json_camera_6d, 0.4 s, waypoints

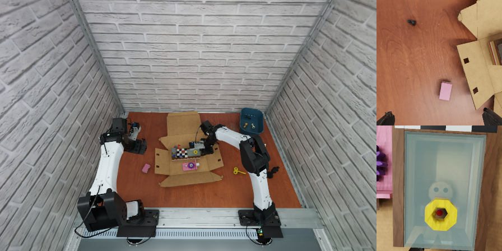R 87 176 981, -33 63 70, -13 -77 63, 31. L -270 116 804, 6 26 96, 98 14 -10, 85. Camera 901, 1 -63 -78
{"right": {"position": [0.087, 0.176, 0.981], "rotation": [-0.935, -0.113, -0.337, -0.135, -0.765, 0.629], "gripper": 0.031}, "left": {"position": [-0.270, 0.116, 0.804], "rotation": [0.163, -0.956, 0.244, 0.985, 0.142, -0.099], "gripper": 0.085}}

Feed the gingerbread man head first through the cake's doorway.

{"right": {"position": [0.087, 0.176, 0.981], "rotation": [-0.933, -0.114, -0.342, -0.136, -0.768, 0.626], "gripper": 0.042}, "left": {"position": [-0.270, 0.115, 0.804], "rotation": [0.171, -0.954, 0.246, 0.984, 0.151, -0.100], "gripper": 0.085}}
